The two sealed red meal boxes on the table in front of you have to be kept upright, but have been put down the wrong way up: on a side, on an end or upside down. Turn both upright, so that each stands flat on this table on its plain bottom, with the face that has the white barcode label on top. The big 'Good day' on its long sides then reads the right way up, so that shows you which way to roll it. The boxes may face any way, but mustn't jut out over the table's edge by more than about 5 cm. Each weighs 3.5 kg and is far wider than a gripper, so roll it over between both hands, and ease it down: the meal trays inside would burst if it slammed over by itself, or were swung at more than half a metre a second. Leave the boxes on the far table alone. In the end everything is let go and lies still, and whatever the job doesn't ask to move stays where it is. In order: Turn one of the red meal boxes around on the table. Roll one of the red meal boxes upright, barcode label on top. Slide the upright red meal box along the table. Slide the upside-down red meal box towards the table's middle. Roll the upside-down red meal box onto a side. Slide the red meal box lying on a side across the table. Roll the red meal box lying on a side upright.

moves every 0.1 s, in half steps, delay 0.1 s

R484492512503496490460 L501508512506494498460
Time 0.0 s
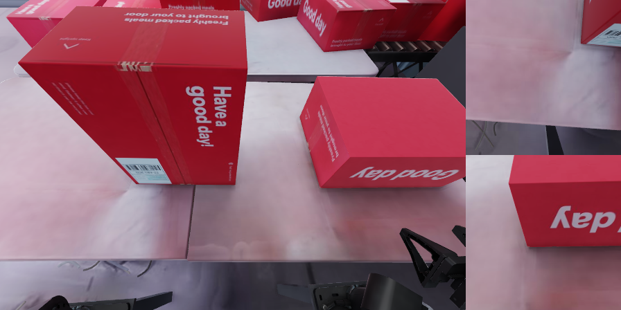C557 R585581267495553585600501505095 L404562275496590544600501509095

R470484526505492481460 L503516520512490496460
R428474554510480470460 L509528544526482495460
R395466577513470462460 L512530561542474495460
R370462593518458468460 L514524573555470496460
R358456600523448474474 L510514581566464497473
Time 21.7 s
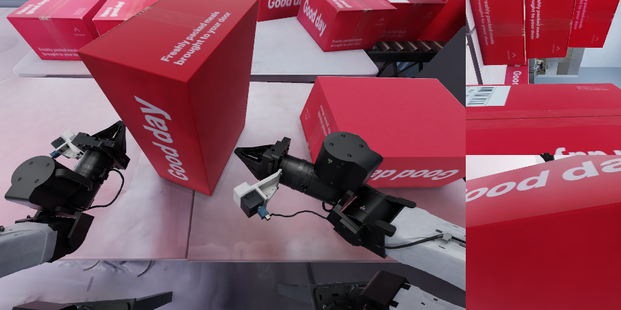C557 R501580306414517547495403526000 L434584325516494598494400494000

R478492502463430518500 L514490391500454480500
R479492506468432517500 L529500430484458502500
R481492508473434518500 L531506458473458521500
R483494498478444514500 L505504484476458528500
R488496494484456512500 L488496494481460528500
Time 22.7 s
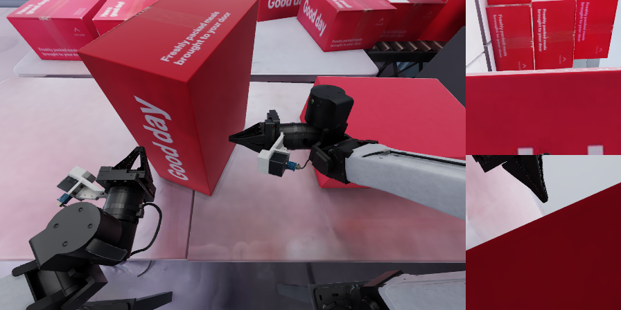C557 R498579312400509501492409541000 L451581307496502600504400502000

R498506501490494500500 L473488498503488498500
R498508501490496500500 L473488498503488498500
R498508501489496499500 L473486498505488496500
R498510501489496499500 L473486498505488496500
R498510501489496499500 L473486498504488495500
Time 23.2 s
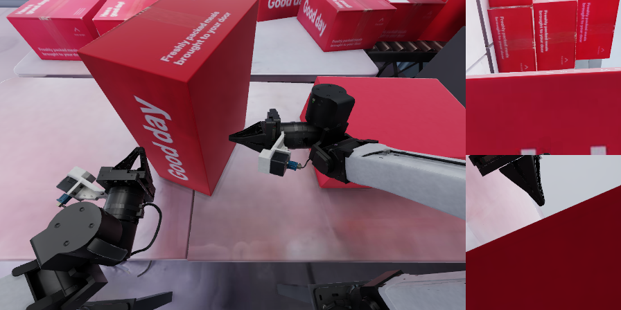C557 R498578312400508500492409541000 L451581307496502600505400503000

R498510501489496499500 L473486498504488495500
R498510501489496499500 L473486498504488495500
R498510501489496499500 L473484498505488494500
R498510501489496499500 L473484498505488494500
R498508501490496497500 L473484498505488494500
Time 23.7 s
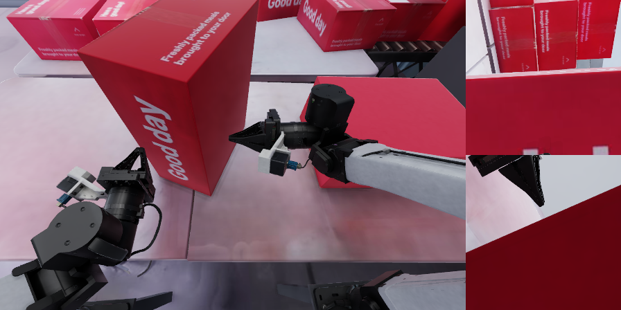C557 R498578312400508499492409541000 L451582307496503600506400503000

R500506500492496499500 L473484498505488494500
R502504499 L473484498505488494500
R502504499 L473484498505488494500
R500504500 L476484498505488494500
L482486499504492495500
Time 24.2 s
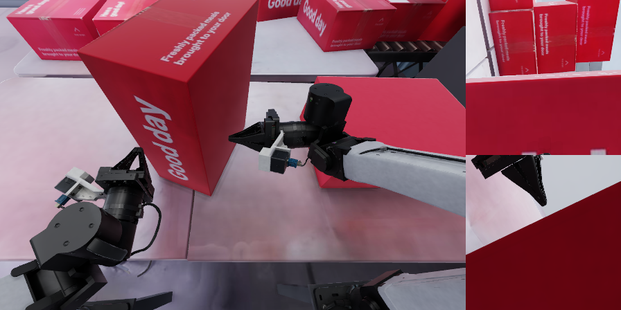C557 R498579312400509498491411544000 L450581306494502600505400503000

L487492500502494496500
L490494500
L493494501
L493494501
L494494502
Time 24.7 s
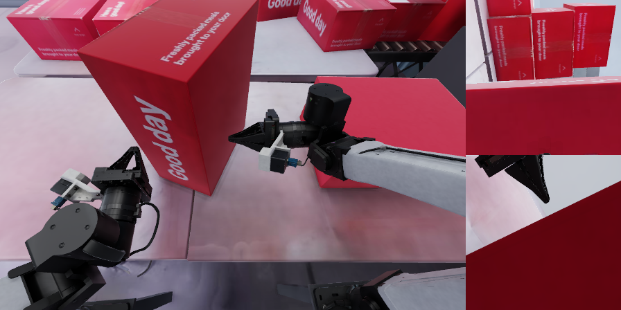C557 R498579313400509497491411544000 L448580306492502600505400502000

L496494501
L496496501
L496496501
L496496501
R486500505503500500500 L499496516
R471500512506500501500 L506496531
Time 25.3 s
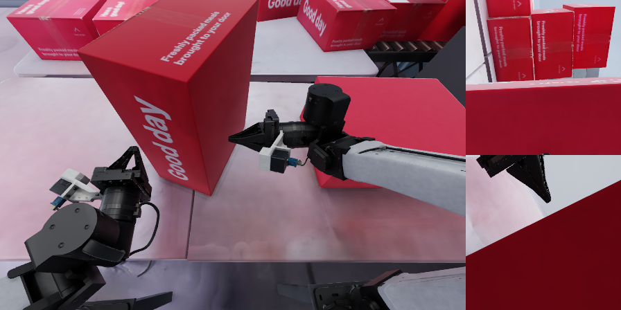C557 R498579313400509497491411545000 L448580306491501600504400502000

R464500515507500499500 L509498538
R461498515508502501500 L514496537
R467496510508504501500 L512492529505504494500
R475496510508504501500 L510488523505504494500
R482494506508504501500 L509488515506506495500
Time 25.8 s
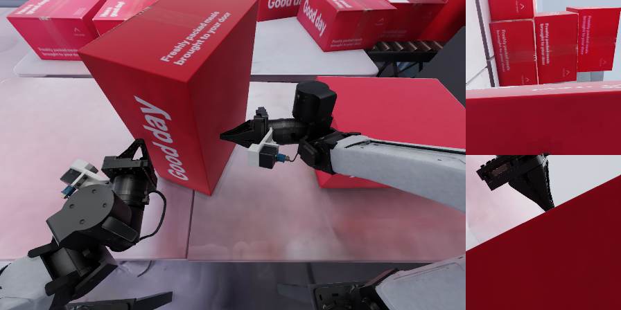C557 R493580315401509496490411544000 L450581312489503599506400504000

R484492505508504501500 L510488513506506495500
R484492499508502501500 L509490511505506496500
R483492498508502501500 L509490511503506498500
R477494500508502501500 L502490516503506498500
R470494503508502501500 L496492521
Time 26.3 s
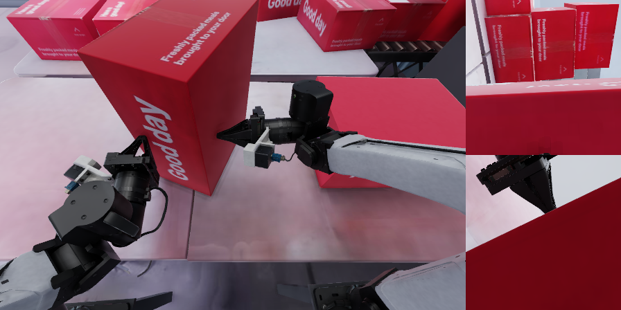C557 R491580315401509496490411544000 L451580313491502600504400502000

R455494507507500499500 L485494529500504500500
R443494509507500499500 L475494540
R435494515507504499500 L472496549
R436496519509508498500 L476496551498508501500
R436496525509512498500 L483496556498512501500
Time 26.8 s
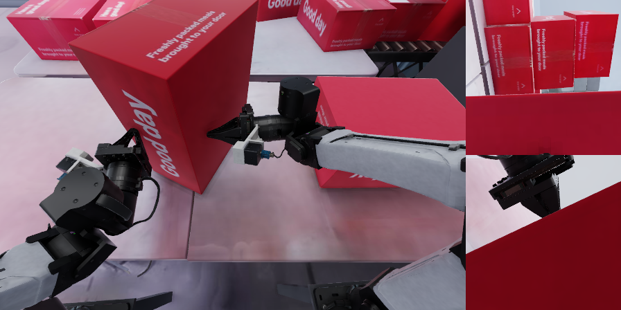C557 R485579316401509492488410543000 L444580318488502599504400502000

R438496531509514498500 L490494559496518501500
R439498535509516498500 L495494562497524500500
R441500538509518498500 L502494564496530498500
R442500543509520498500 L508492569498534497500
R443502547509522498500 L515492572498538494500
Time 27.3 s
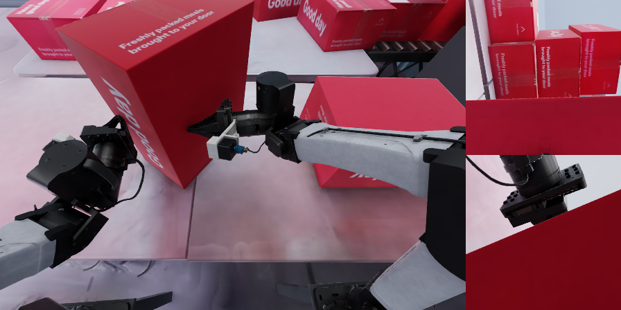C557 R474579319401510494488409540000 L433580328485505599505400506000

R442504550509524498500 L522492574499542493500
R442506553510526500500 L525492574499546493500
R443504557510530500500 L530490575500550490500
R444504561511532501500 L536490576500552490500
R454504558511532501500 L546490563500552490500
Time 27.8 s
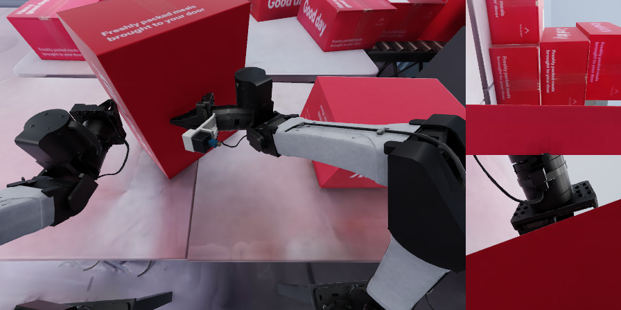C557 R463579325401510501491407537000 L424580342491508599502400509000

R463502557511530501500 L555490551501550492500
R477502546508526501500 L565492531502544493500
R487500538507524499500 L569492517504540495500
R493502533506522501500 L572492508504538495500
R495502532506520501500 L572490505504538495500
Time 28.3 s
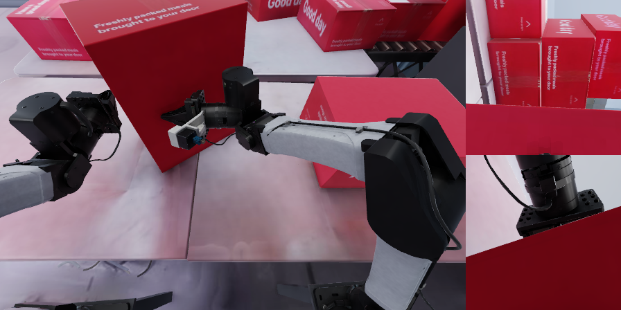C557 R458580329401510506492407535000 L421580349498510599500401510000

R495500532506520501500 L572490505504536495500
R493502531506520501500 L572490505505536496500
R493502531506520501500 L572490505505536496500
R495502529506520501500 L574490504505536496500
R490502536506522501500 L571490513504538495500
R486502541508524501500 L570490522504542495500
R473502556511530501500 L567490544504550492500
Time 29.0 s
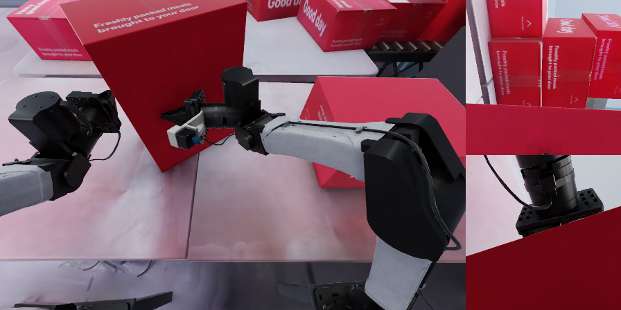C557 R458580329401510507493407535000 L421580350498511599500401510000

R461502571512536503500 L563492562503554490500
R458502580515542503500 L565494571501560489500
R461502586515544503500 L572494570501562489500
R467502589515546503500 L580496567501566489500
R471502593516548505500 L586498565503566490500
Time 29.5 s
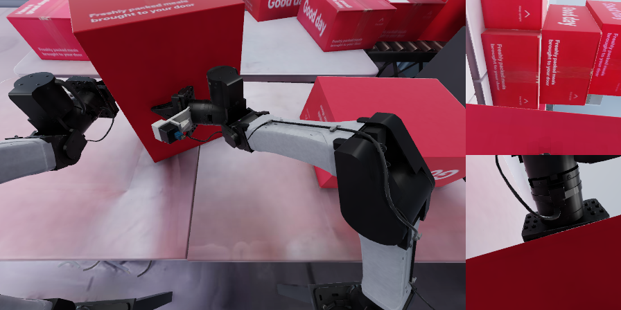C557 R450580336402509517497405532000 L417581364510511599497401511000

R476502597516552505500 L595498563503568490500
R480504599516552505500 L601498561504570492500
R486504602519554505500 L607500559505570494500
R490502601519554505500 L615502557506572495500
R497502604519554505500 L621504555509572495500
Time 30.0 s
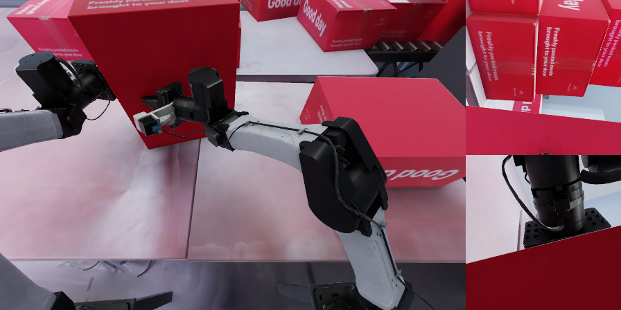C557 R441582347406505533504403526000 L415581381526509596495401511000

R502504607518556507500 L628504550510572497500
R508504608518556507500 L634506548514570502500
R515504610518558507500 L638506545515570503500
R520506611518560507500 L645508540518568507500
R526508612516560508500 L649510536522566508500
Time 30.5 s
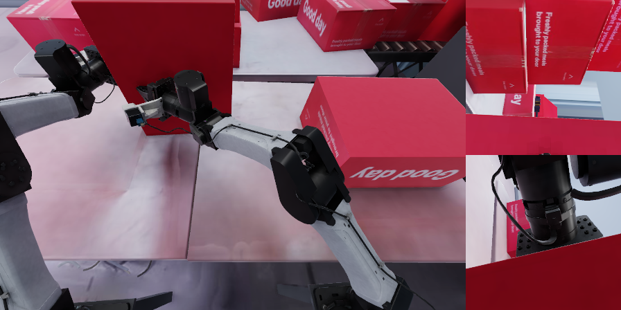C557 R435583359413498549512402516000 L417581398541501591497400503000

R533508598512554506500 L647512517517562509500
R541508585510548503500 L644512500515556509500
R543508565506538501500 L626514486508546507500
R542506554504534499500 L609514481505540506500
R531500537506526501500 L567512486504526505500
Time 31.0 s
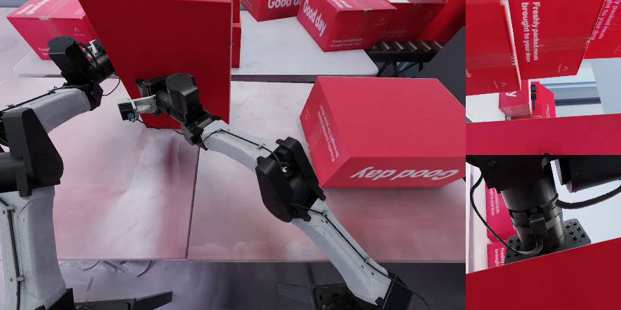C557 R432583366419491558517402509000 L419581406548495587499400494000

R518494524506520501500 L524510494504514505500
R512490503507514502500 L486508498502504503500
R505486484508510504500 L448506502504496502500
R506486465508510504500 L434508500
R510468451509508505500 L424510500
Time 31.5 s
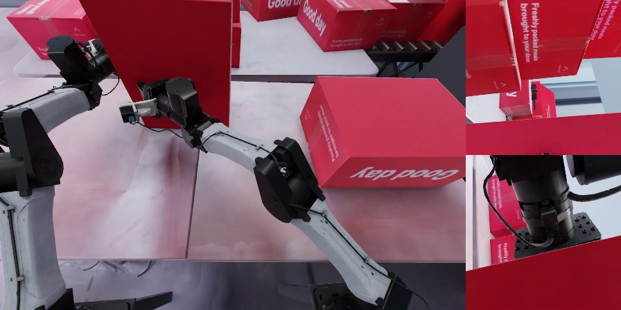C557 R433588366421494561515402510000 L418580406548494587500400493000

R510424457514508512500 L442518500
R505388468521506517500 L467526500
R508378484523506520500 L493528501
R511398491519508515500 L506528501498506501500
R511420494517508512500 L507528502498506501500
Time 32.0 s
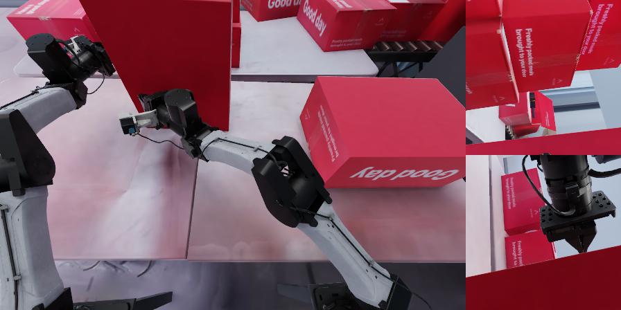C557 R433591361421496561514402512000 L408578406545493589501400491000

R511428494516508511500 L505526504
R511428494516506511500 L504526502
R509428493516506511500 L504526502
R509430493516506511500 L504526502
R509430493516506511500 L504526502
R509430493515506509500 L504526502
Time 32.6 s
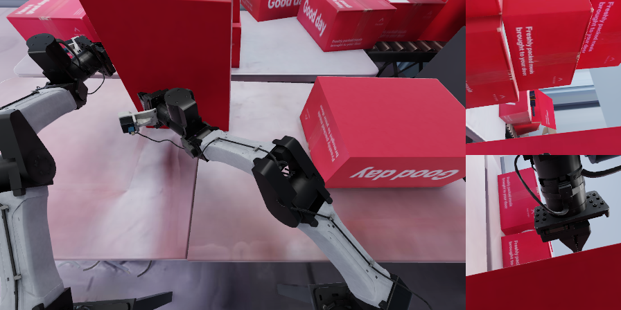C557 R433590361421495562515402511000 L408578406546493588501400491000

R509430493515506509500 L502526503
R509432493515506509500 L504526502
R509432493515506509500 L504526502
R509432493515506509500 L504526502
R509432493515506509500 L502526503
R509432493515506509500 L504524502
R508436494513506510500 L502522503
R505448494509504508500 L501516502
R501472494506502505500 L501512502
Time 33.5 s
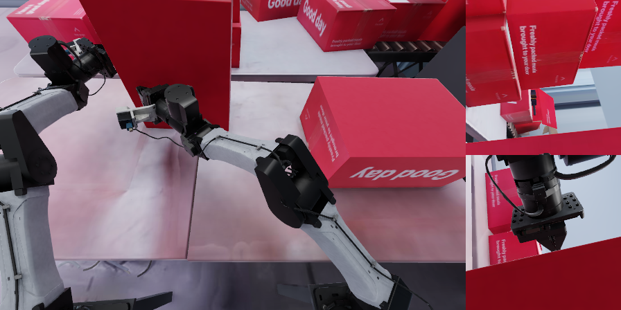C557 R434583361423490563518402506000 L408580406547493588501400492000

R499496496 L501512502
R498506497 L501512502
R498508497 L501514502
R498508497 L501514502
R498508497 L501512502
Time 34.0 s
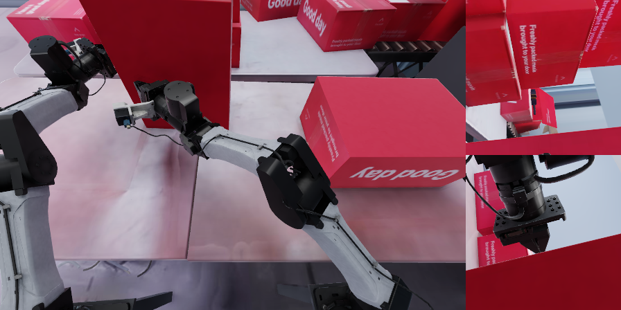C557 R434580361423487563520402504000 L408580406547493588501400492000

R498508497 L500508500
R496506498 L500506500
R496506498 L500504500
R496506498 L500504500
R512500496495492506500 L500496500503500508500
R528492494493486513500 L500486500505500514500
R571478480480468526500 L498474497512500529500
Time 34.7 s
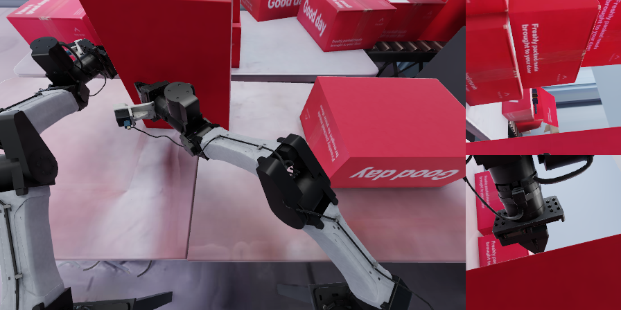C557 R435582360423488563520402505000 L408581406547494588502400492000

R605452466469454539500 L496464495516502541500
R639426463462450542500 L495458491521504550500
R645406458459450542500 L496450488524504554500
R636410447453452534500 L493452485527504558500
R629430441446452524500 L488452481527504558500
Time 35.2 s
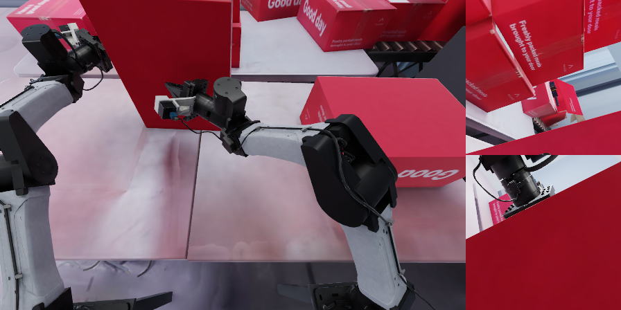C557 R460575356415486551532410530000 L410575406551496586526406480000

R625454449433456519500 L487444480530504558500
R627470462423460512500 L486438478533504558500
R629486486409466510500 L489432476534504557500
R632496507401470509500 L492434473534506557500
R619502536397476514500 L495434471536506556500
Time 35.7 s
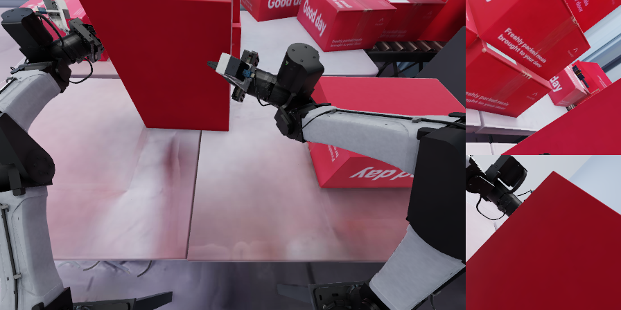C557 R489558351408488538535430562000 L409568404555499584555425464000

R607504559395478518500 L497432470537506555500
R581496589410486524500 L498432468537506555500
R565504614422492527500 L503424468539506553500
R534530638442500530500 L507416464542508554500
R513542654459508532500 L510420464543508553500
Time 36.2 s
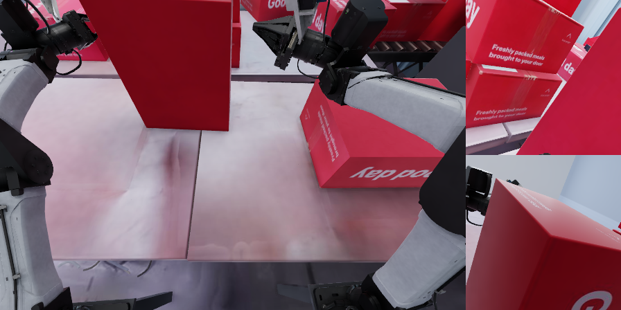C557 R511545367409488539541465584000 L409561402559500581572455448000

R487530639486516534500 L514430466540508548500
R476508625505526536500 L515438468534506544500
R473498586510524530500 L515448473527504535500
R476494557511520524500 L513454477521504524500
R491508537502514516500 L508464481514502515500
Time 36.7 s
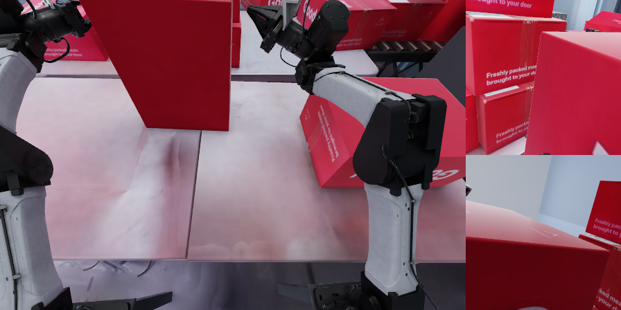C557 R508545388416471547554473580000 L412553398562499578577487438000

R505520532496512508500 L505468484509502508500
R507536532491508505500 L503470485505502506500
R505546532487504503500 L503470485
R503546530488504501500 L502470486
R502548529487502500500 L499492493
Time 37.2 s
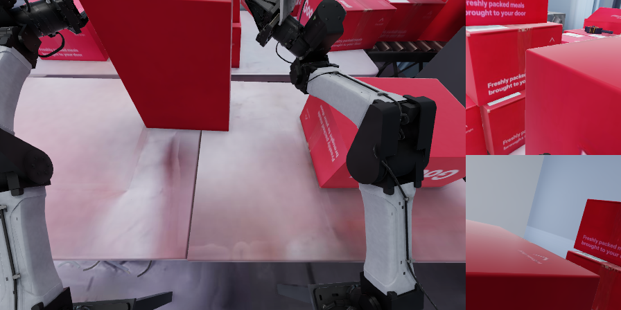C557 R507541389420464548559471576000 L412548397563498577577496437000

R502548529486502501500 L498504497
R502550529486502501500 L498508497
R502550529486502501500 L499506498
R502550529486502501500 L499504498
R502550529486502501500 L498492494
